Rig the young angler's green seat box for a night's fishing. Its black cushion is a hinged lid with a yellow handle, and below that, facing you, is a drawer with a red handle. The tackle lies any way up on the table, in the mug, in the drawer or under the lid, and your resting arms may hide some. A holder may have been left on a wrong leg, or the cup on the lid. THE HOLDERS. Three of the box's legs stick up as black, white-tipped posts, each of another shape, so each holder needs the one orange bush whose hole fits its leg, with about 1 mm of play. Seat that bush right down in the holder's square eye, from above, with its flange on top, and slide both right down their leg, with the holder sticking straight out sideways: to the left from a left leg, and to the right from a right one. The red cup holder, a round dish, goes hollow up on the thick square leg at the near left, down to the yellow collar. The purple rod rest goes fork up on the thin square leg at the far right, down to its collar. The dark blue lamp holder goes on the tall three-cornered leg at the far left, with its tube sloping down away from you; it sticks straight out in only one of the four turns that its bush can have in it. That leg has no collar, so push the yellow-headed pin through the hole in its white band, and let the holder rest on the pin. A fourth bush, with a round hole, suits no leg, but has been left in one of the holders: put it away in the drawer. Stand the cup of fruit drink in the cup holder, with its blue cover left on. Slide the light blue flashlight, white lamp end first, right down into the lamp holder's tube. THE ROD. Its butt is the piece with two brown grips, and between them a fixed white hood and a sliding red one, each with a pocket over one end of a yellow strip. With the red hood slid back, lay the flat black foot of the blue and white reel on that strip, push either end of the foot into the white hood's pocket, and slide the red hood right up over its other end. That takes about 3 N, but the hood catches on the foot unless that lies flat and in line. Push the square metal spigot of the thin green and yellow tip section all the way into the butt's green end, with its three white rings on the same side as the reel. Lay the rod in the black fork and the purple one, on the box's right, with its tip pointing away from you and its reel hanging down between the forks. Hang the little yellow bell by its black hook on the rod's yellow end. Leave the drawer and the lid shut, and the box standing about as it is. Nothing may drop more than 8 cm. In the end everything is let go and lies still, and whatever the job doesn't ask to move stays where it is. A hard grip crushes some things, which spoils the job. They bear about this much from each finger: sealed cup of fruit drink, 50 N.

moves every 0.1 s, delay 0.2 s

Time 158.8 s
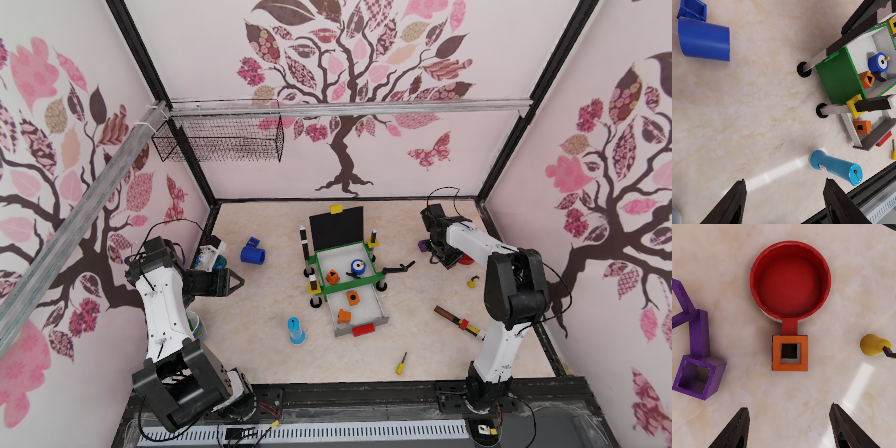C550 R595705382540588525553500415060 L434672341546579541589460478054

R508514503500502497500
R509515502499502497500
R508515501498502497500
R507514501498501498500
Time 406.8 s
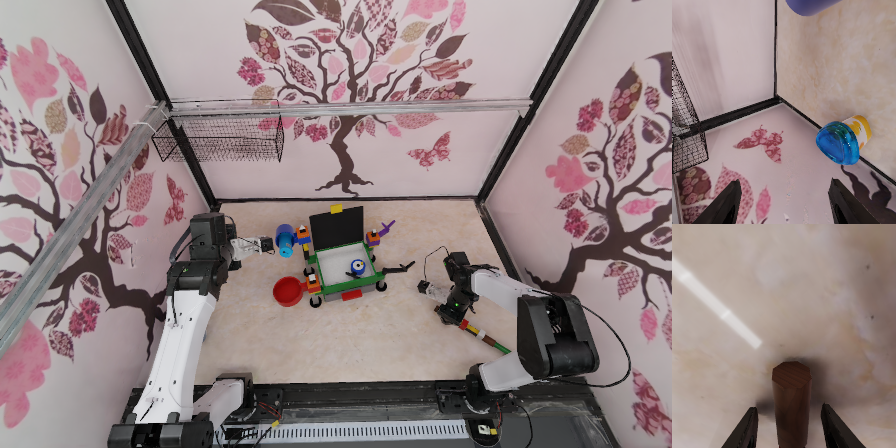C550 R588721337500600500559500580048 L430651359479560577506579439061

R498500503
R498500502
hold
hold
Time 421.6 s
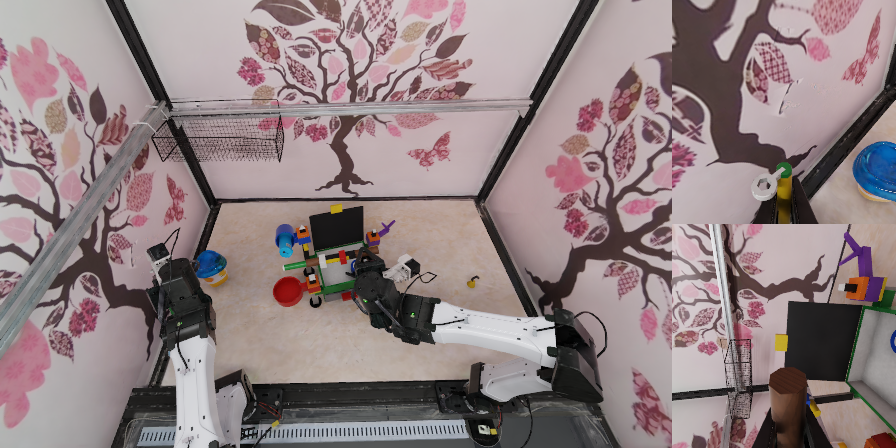C550 R520652353487519597513598482019 L392655337421532553561528574007

L514504497503493472494
L521507498503494470494
L525508497504493470494
L527510496505492470494
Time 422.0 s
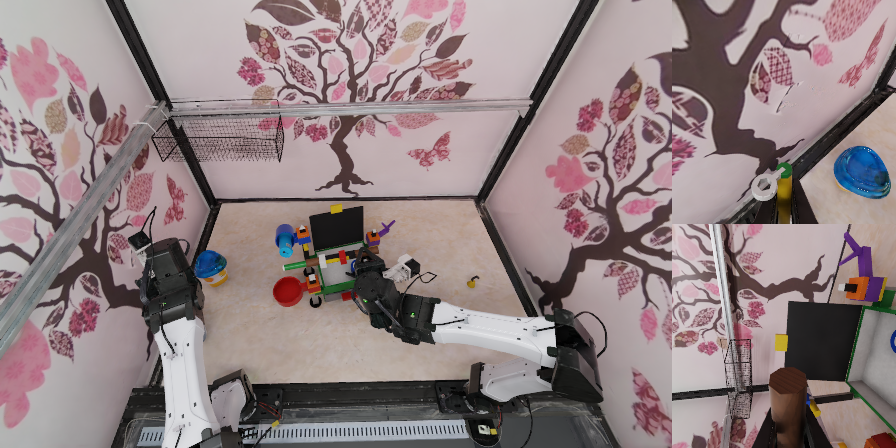C550 R520652353487519597513598482019 L393649338426546550560512579007

L527515495504491470494
L527516494504490470494
L527515495504490471494
L528513495505490471494
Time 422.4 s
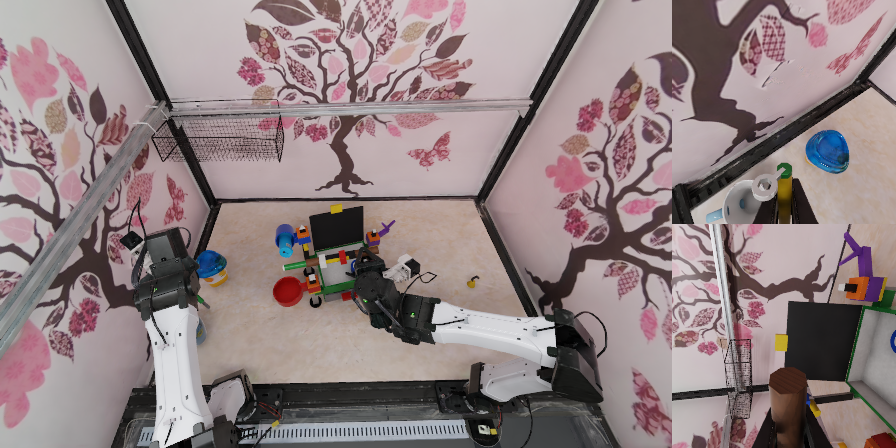C550 R520652353487519597513598482019 L400648338437560549556491583007

L528512495505490471494
L528512495505490471494
L526512495504489471494
L525511495504489471494
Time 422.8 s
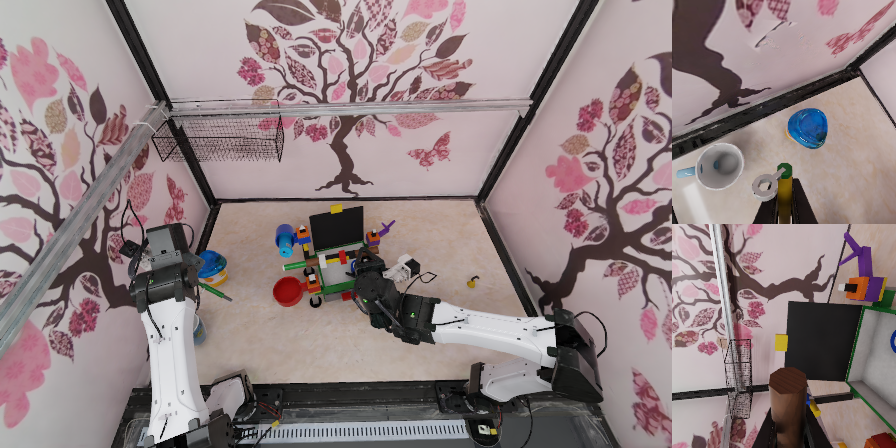C550 R520652353487519597513598482019 L407650338450572549544472586007

L525510495505488471494
L525509494506488471494
L525513493506488471494
L526516492506489471494
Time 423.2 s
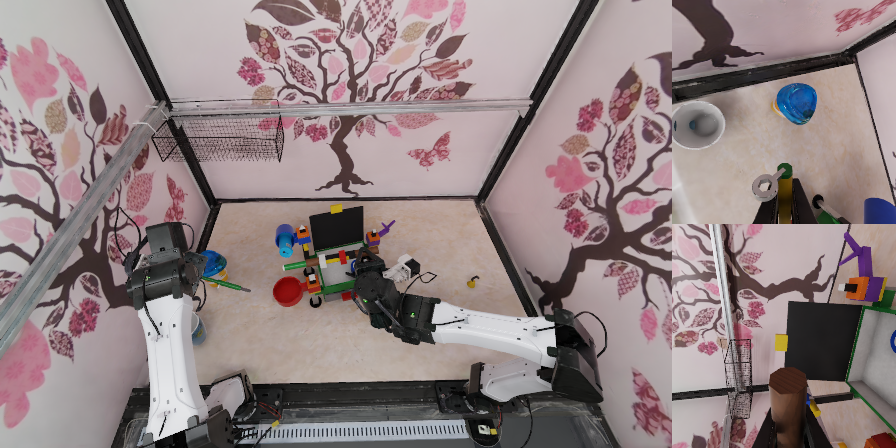C550 R520652353487519597513598482019 L413652338465579550527457586007

L523518496506490471494
L519520499506491471494
L513519502505491472494
L511517504506492473494
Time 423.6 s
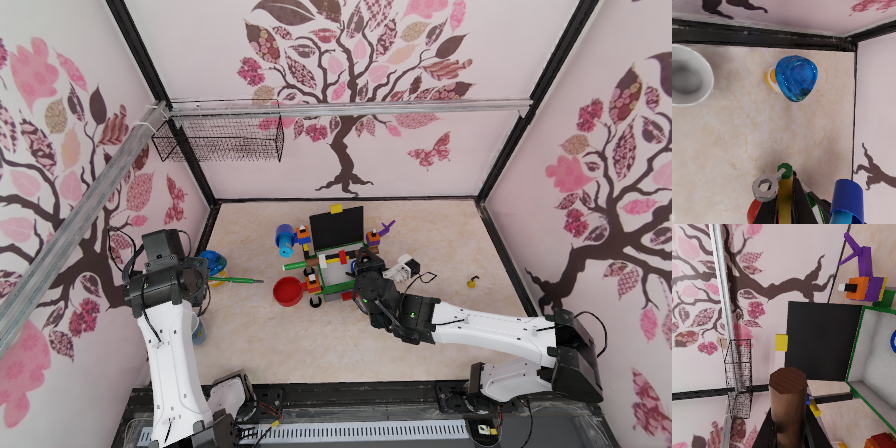C550 R520652353487519597513598482019 L418655336481582554505446584007

L514511505505496479494
L516506505504499485494
L517503505502501489494
L515503504501500492494
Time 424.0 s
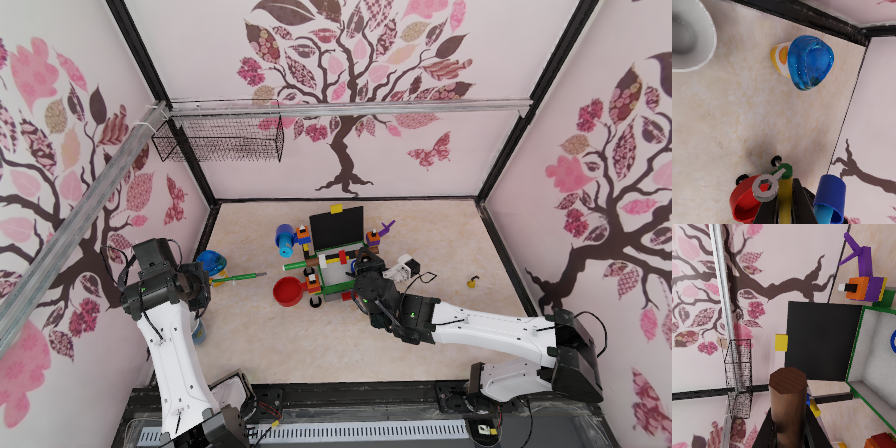C550 R520652353487519597513598482019 L420660337494582557486443581007

L513504502500500493494
L512505501499500495494
L511505500498499496494
L511505500498499497494
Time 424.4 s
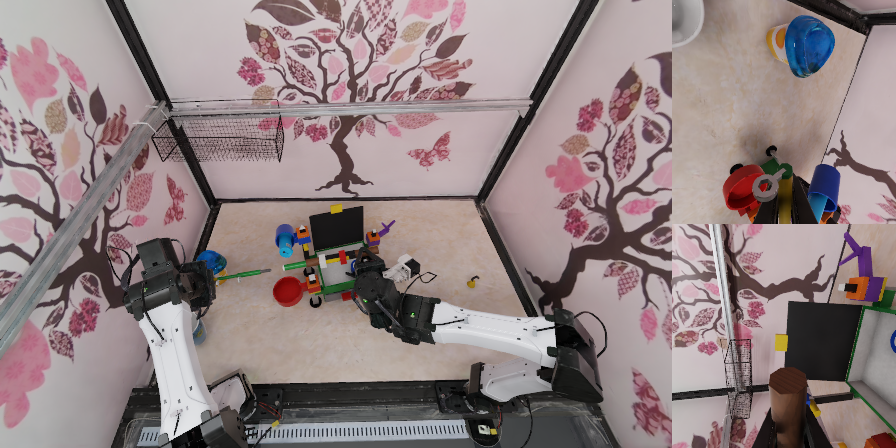C550 R520652353487519597513598482019 L423660338499581559484442580007

L507505499497498498494
L503505498497497498494
L501505498497497499494
L500505498498498499494
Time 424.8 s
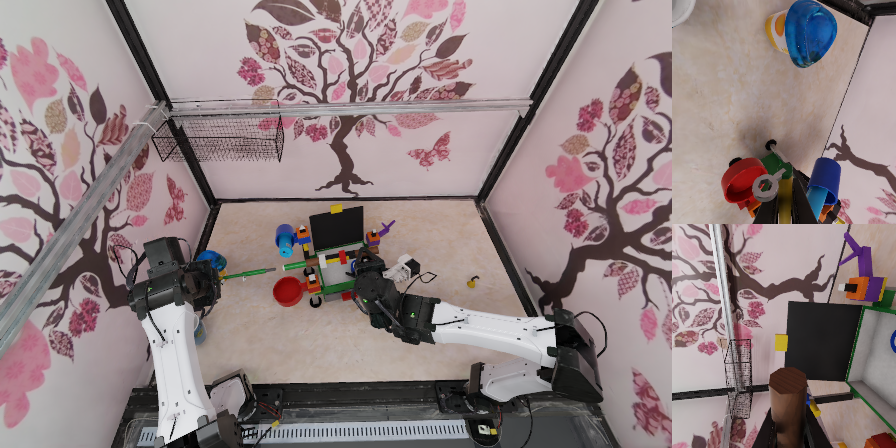C550 R520652353487519597513598482019 L426660339501581559484442580007

L501504498
L501504498
L501504498
L501504498
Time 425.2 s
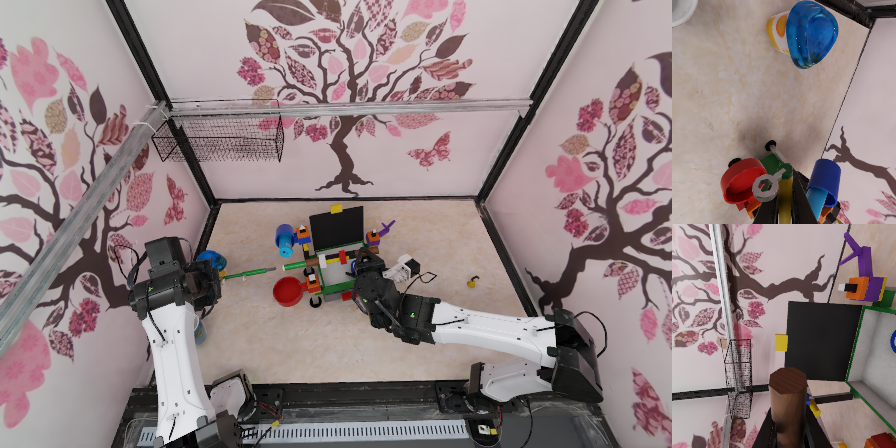C550 R520652353487519597513598482019 L426660339501581559483442580007

L501503498
L500501498
hold
hold
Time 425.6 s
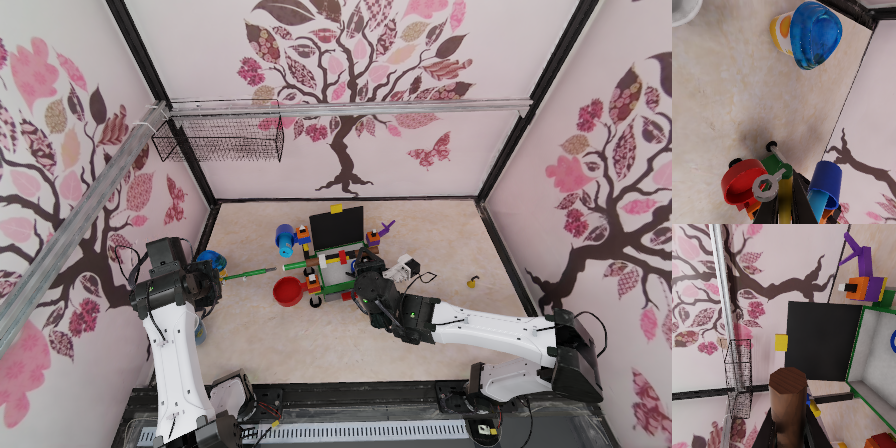C550 R520652353487519597513598482019 L426661339501582558482443580007

hold
L504502498499500499494
L507502497498499499494
L507502497
L506502497
L505502498
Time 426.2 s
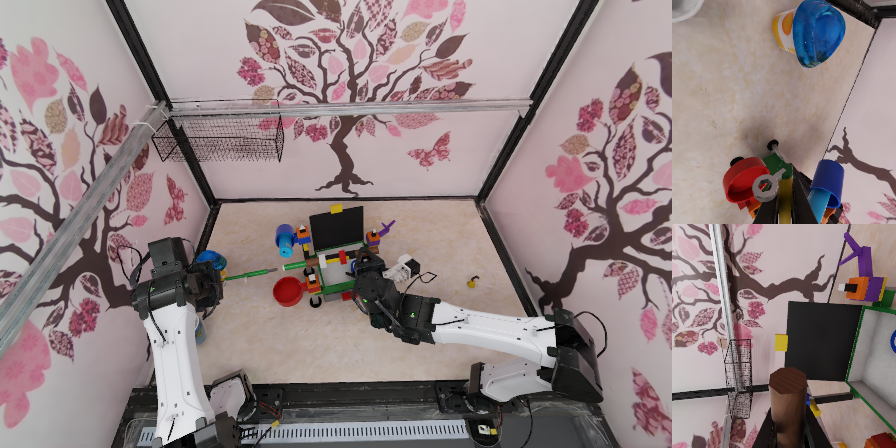C550 R520652353487519597513598482019 L427661338501582557482444581007

L505502499
L505501501
L503501501
hold
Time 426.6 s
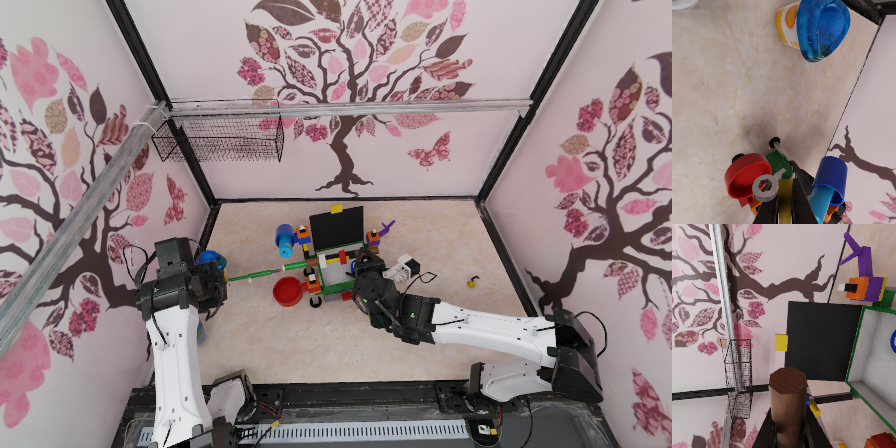C550 R520652353487519597513598482019 L429661338502582557482445581007

L499500501
L498499502
L498499502
L499499502
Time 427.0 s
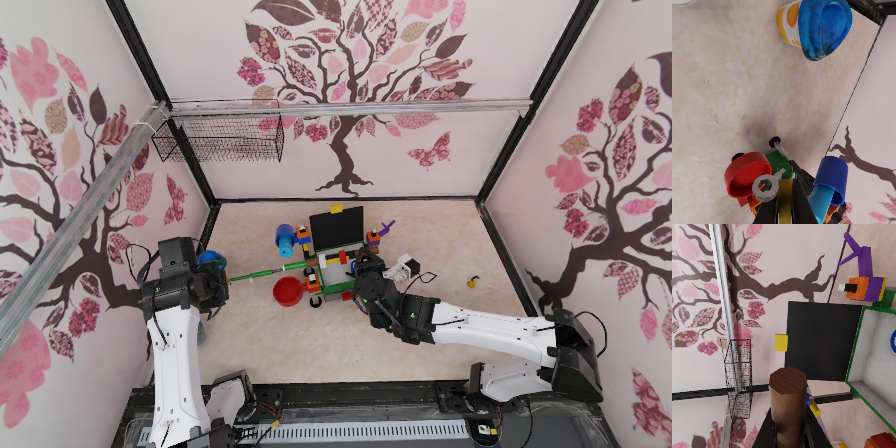C550 R520652353487519597513598482019 L430661338501583556481445581007

L499499502
L499499502
L499499502
L499499502
L499498501
L499498501
L500498501
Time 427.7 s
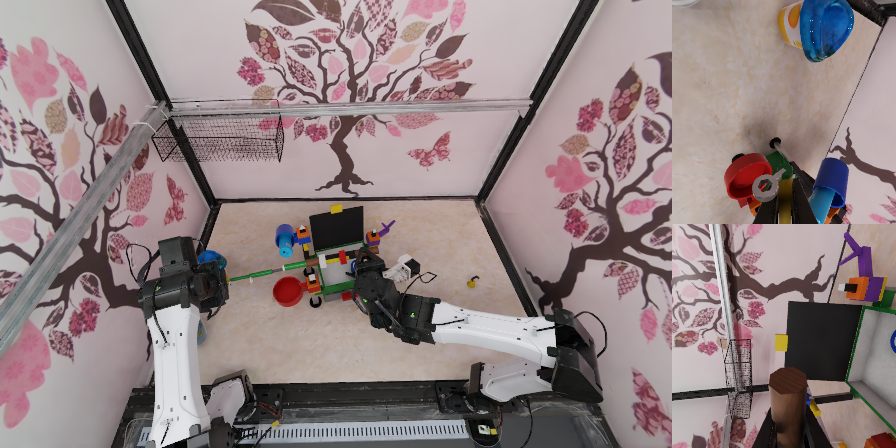C550 R520652353487519597513598482019 L430662338501583556480446582007

L500498501
L500498501
L500498501
L500498501
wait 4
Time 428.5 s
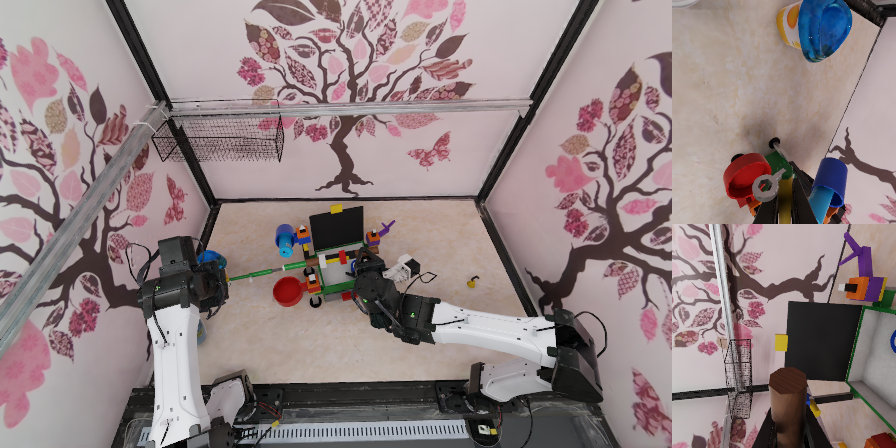C550 R520652353487519597513598482019 L430661338501583556480445581007

L499499501501499498494
L499499501501498495494
L499499501501499496494
L501499501501500497494
L504499501
L506499501501502499494
L506498501501501500494
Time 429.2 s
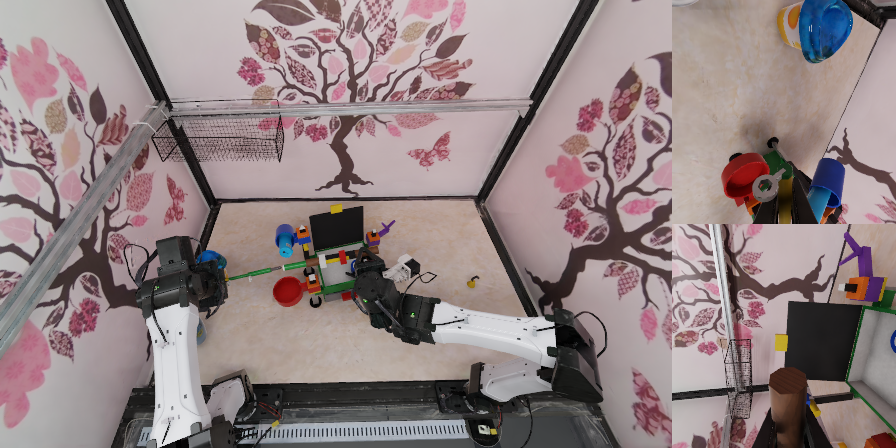C550 R520652353487519597513598482019 L429661338501583556478445581007

L505498501
L504497501
L503496501
L505496502502500500494
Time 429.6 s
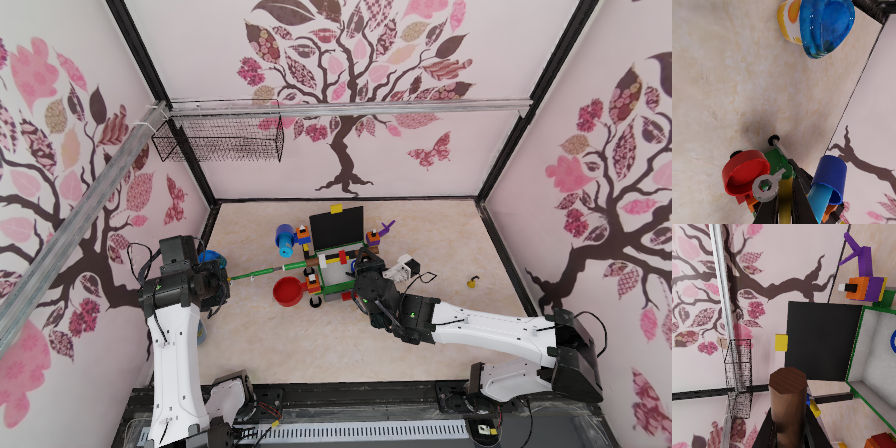C550 R520652353487519597513598482019 L431661339502583556479446581007

L505496502
L504497501
L502497501
L501498500
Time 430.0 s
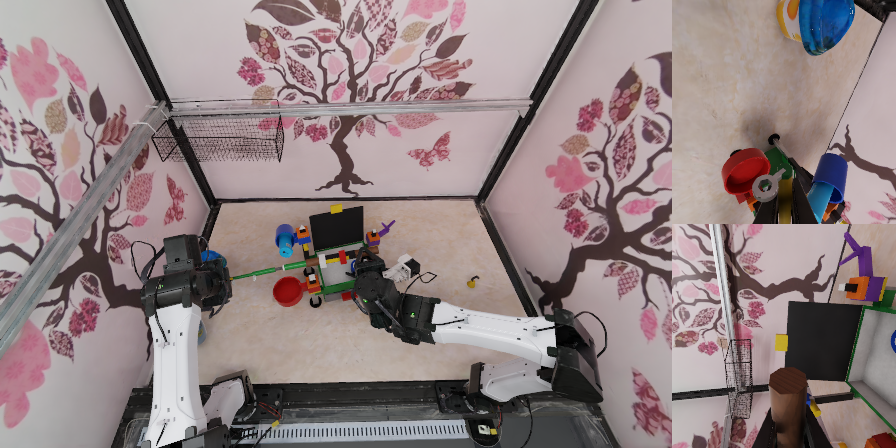C550 R520652353487519597513598482019 L432661339502583556480446582007

L501499499501499500494
hold
hold
hold
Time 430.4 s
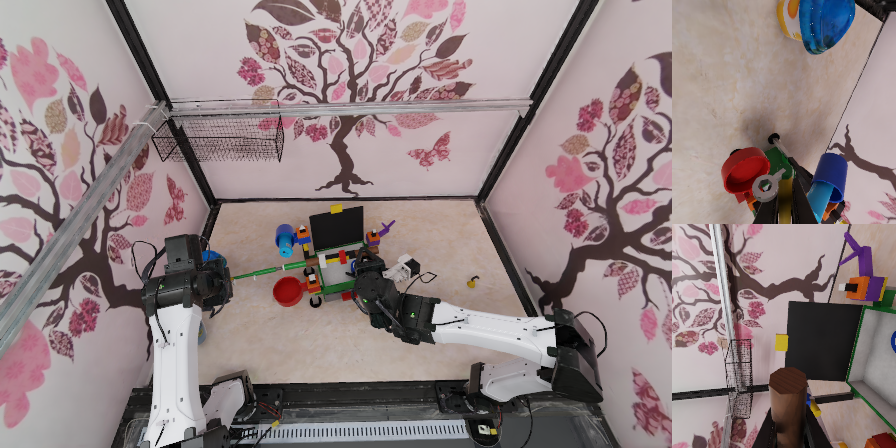C550 R520652353487519597513598482019 L432661339502583556480446581007

hold
hold
hold
hold
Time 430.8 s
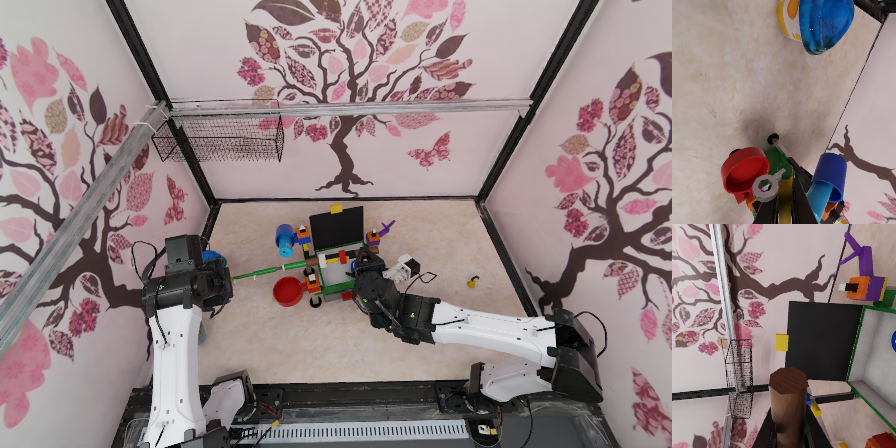C550 R520652353487519597513598483019 L432661339502583556479445581007

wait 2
L501499502
L502497503501501501494
L503495504502501502494
L504494504
L505493503
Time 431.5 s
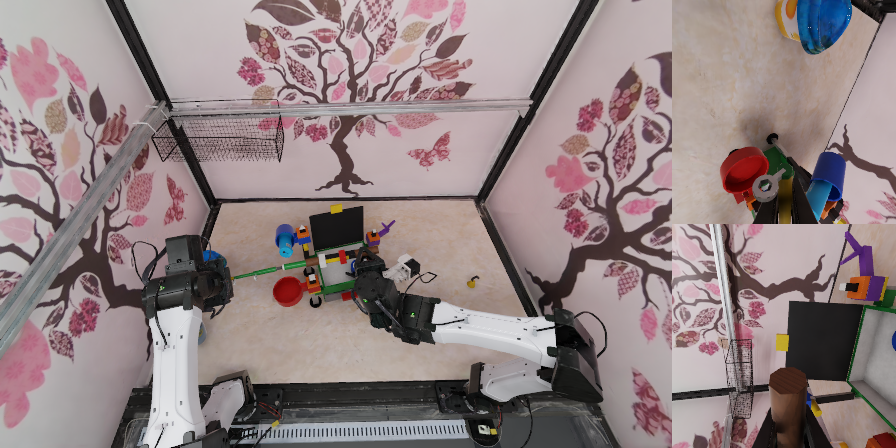C550 R520651353487519597513598483019 L433660339501582557480444581007

L504493502502499501494
L504492502
L505492502
L505492503
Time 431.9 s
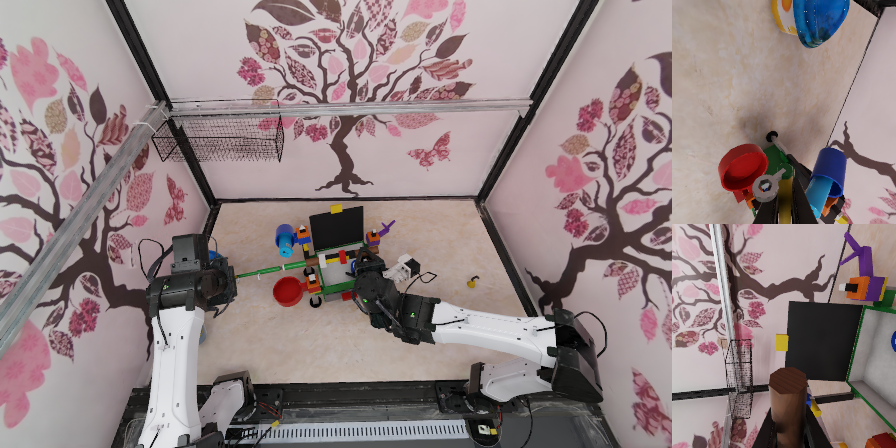C550 R520652353487519597513598482019 L435660340501582557481444581007

L507492503
L509493503
L509493503
L509494504
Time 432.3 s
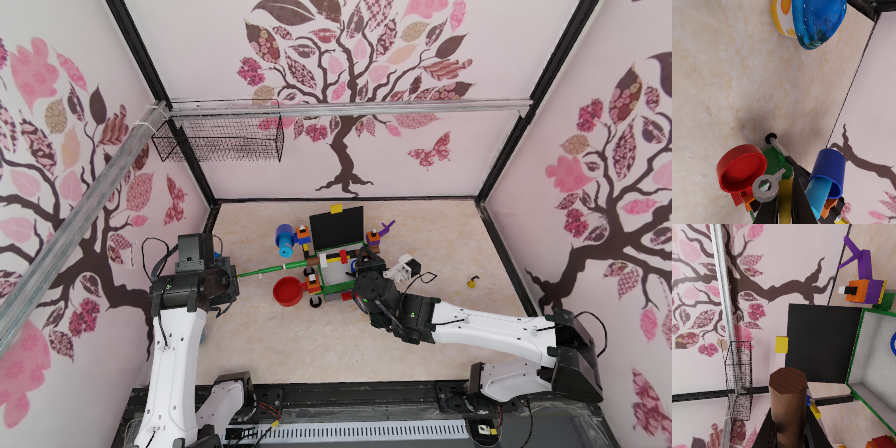C550 R520652353488519597513598482019 L436659340498582557481443580007

L509495504501500498494
L508495504
L510496505500501497494
R498500499 L512497505500501497494
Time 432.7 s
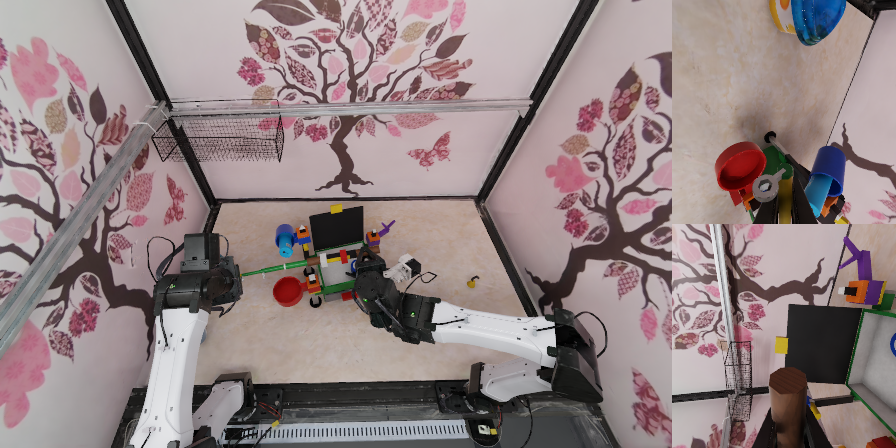C550 R521652353488519597513598482019 L438659340498582558481443580007

R498500499 L512497505499501496494
R497500498 L511497504500502496494
R495500498 L510496504500502496494
R495500497500497501490 L509499501500502496494
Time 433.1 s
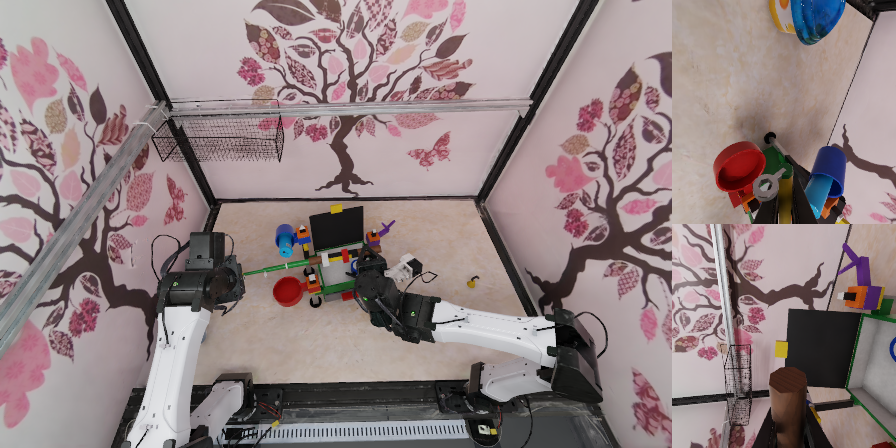C550 R522652354490519598514597482019 L438659341496582557481443580007

R495500497500497501490 L509500498499502496494
R495500497500497501490 L509502497499502496494
R495500497500497501490 L509502497499502496494
R495500497500497501490 L509501498499502496494
R495500498 L509502498499502495494
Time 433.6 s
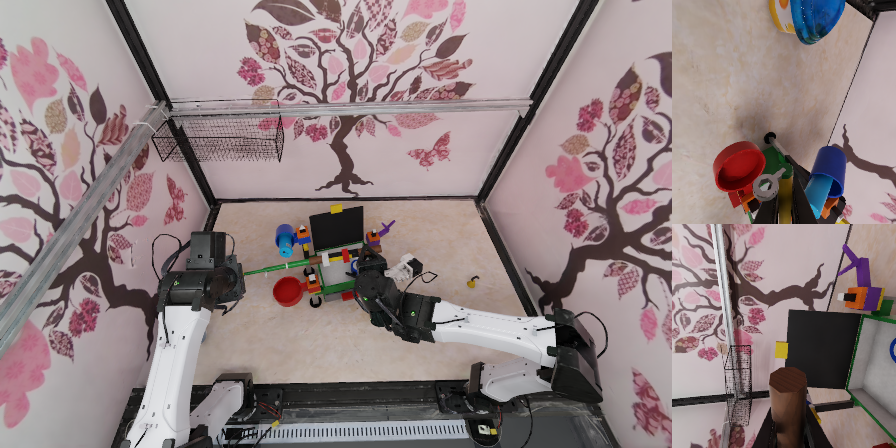C550 R522652354490519598514598482019 L439659341496582557481443580007

R495501498 L509503498498502495494
R496501498 L509503498498502495494
R496501497 L509503498498502495494
R496501498 L509503499499502495494
R496501498 L509502499499503495494
R496501498 L509502499499503496494
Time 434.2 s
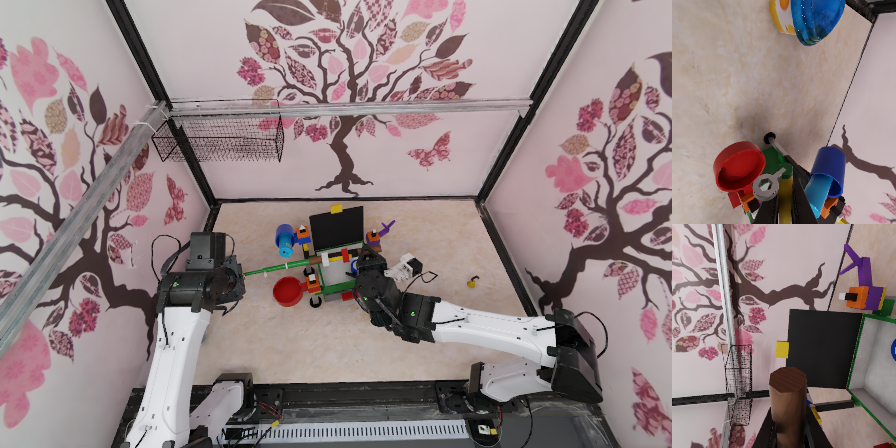C550 R522651354490519598514598483019 L439659341496582557481443580007

R496501498 L513504501499504494494
R496501498 L516505502499505493494
R496501498 L518505503499506492494
R496501498 L519506504499507491494
R496500498 L521506505500508490494
R496500498 L521505505500508491494
R495500498499497502490 L521504504500508491494
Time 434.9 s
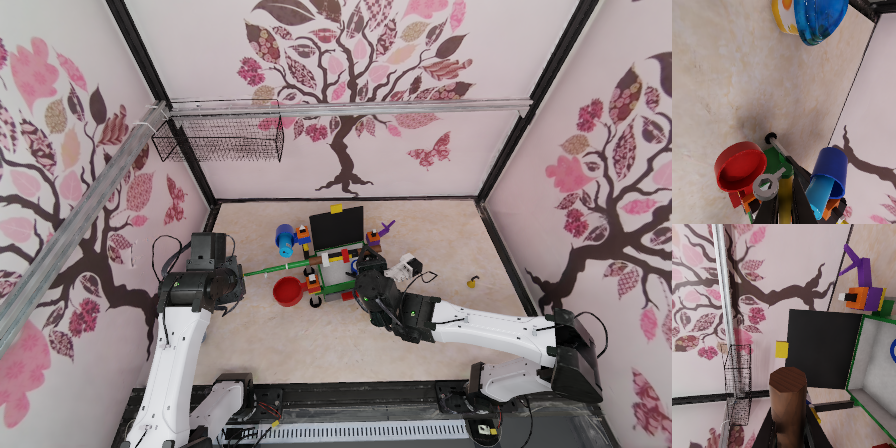C550 R522652354490519598514597483019 L439660341496582557480444580007

R494500497499497502490 L517501503500506492494
R494500498499497502490 L515499502500505493494
R494500498499497502490 L515499502501505493494
R494500497499497502490 L515499502501505493494
R494500498499497502490 L515499502501505493494
R494500498499497502490 L515499502501505493494
R494500497499497502490 L515499502501505493494
R494500497499497502490 L515499503501505493494
R494500498499497502490 L515499502501505493494
R494500498499497502490 L515499503501506493494
R494500498499497502490 L511499501500505494494
R494500497499497502490 L508499500500504495494
R494500498499497502490 L505499499500504495494
R495500498499497502490 L502499498500504496494
R495500498499497502490 L502499498500504496494
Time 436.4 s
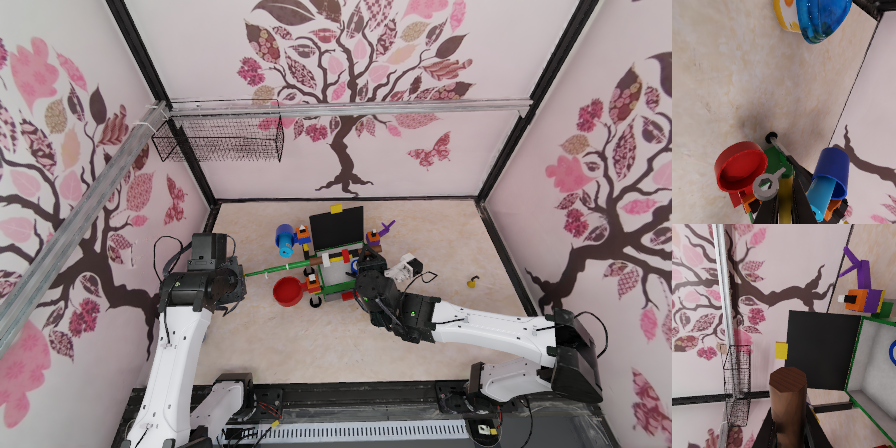C550 R522652354491519598515597483019 L439661341497582557480444580007

R496499498 L501499498501503497494
R497499498 L499499498501503498494
R498499498
hold
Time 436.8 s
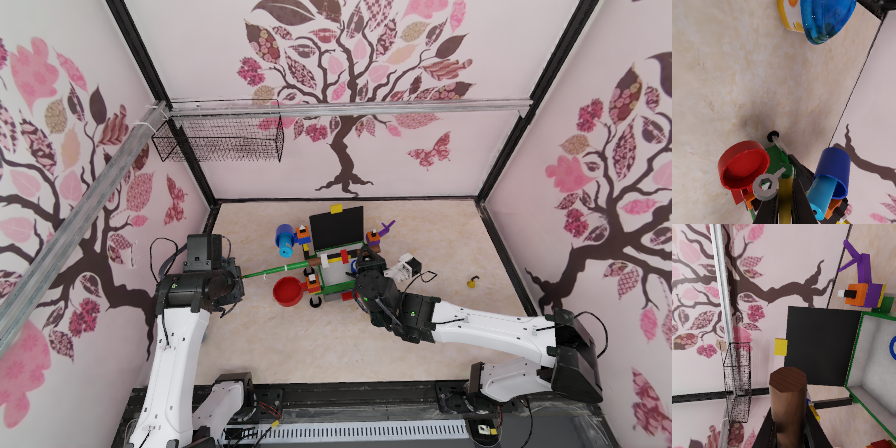C550 R521652354488519597514597482019 L438661339499583556479445581007

L502500502
L502501503500502499531
L502501503500502499531
R502498501 L502501502500501499521
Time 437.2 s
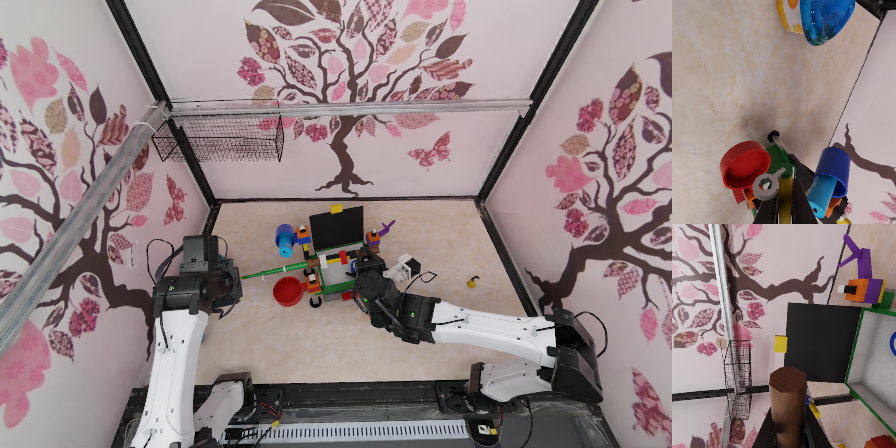C550 R520652353487520597514597482019 L438660339499582557480445581011

R504496502501502501490 L503502500
R504496502501502501490 L503502500
R503496502 L503502500
R503496502 L502501499
R503496502 L502501499
R503497502 L502501499
R502497502 L501501499
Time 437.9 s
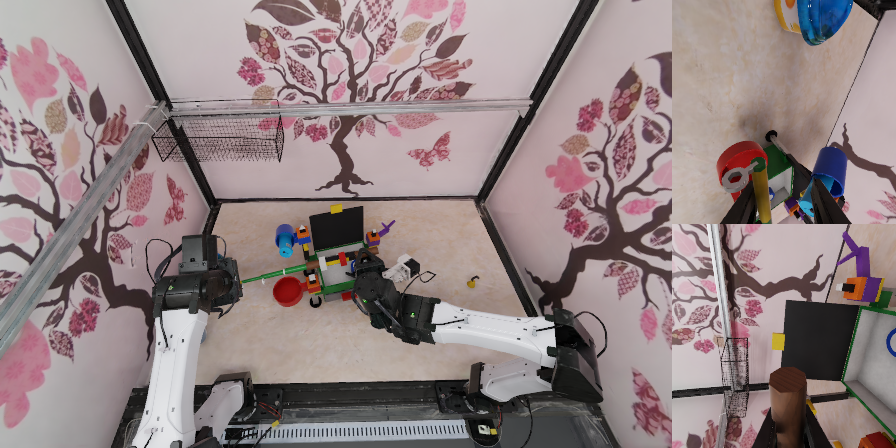C550 R520653353486520597515597482019 L437660340500582557479444580036

R502497502
R502497501
R502497501
R501497501
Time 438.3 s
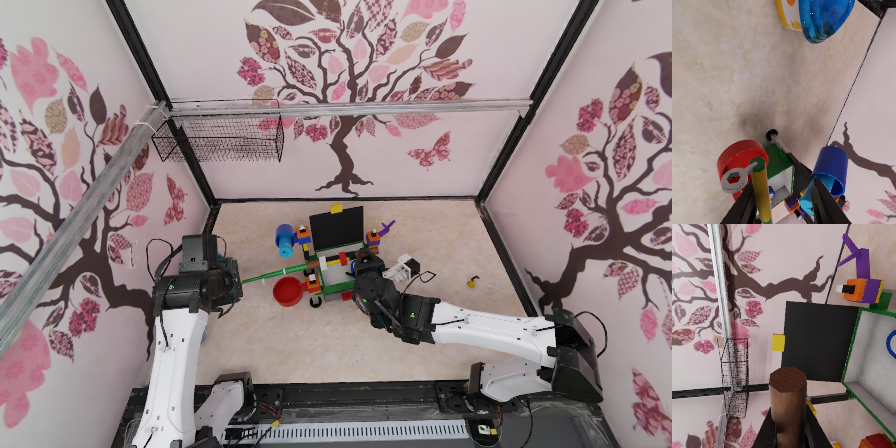C550 R520653353487520597516597482019 L438660340500582557479444580036

R501497501
R501497501
R501497501
R501497501
R501498501
R501498500
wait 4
L495491496501500501500
L492481493502500501500
L492474489
L493470486503499502500
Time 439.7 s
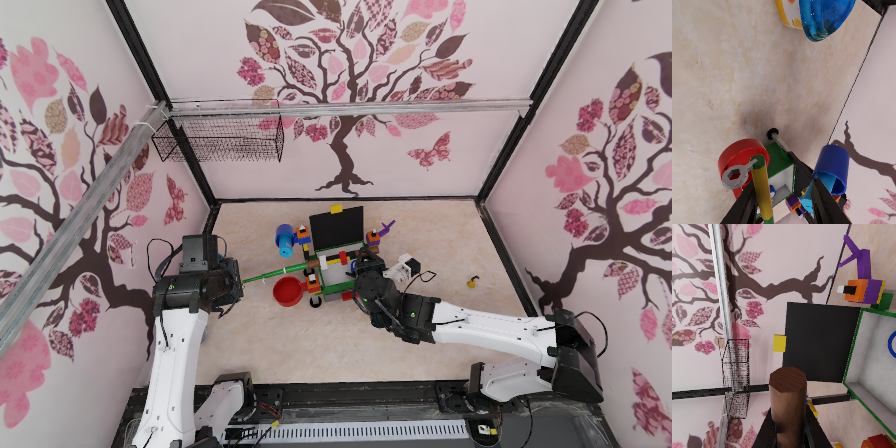C550 R520652353487520597515597482019 L438660339502582557480445581036

R502503500 L493475484501499503500
R502504500 L492479482499498503500
R502505500 L491485486499497503500
R502504500 L492491491499497503500
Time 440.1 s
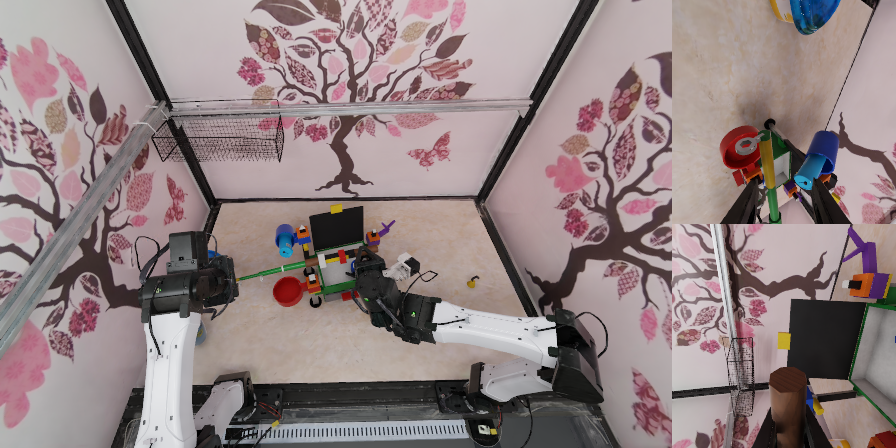C550 R519651353485519597512598483019 L438652336504581559481443580036

R501504504498499492490 L492496494499497503500
R499505509497497487490 L491496496500497504500
R497508515494494481490 L497498499503501507507
R496514520492492476490 L502501502506504511507
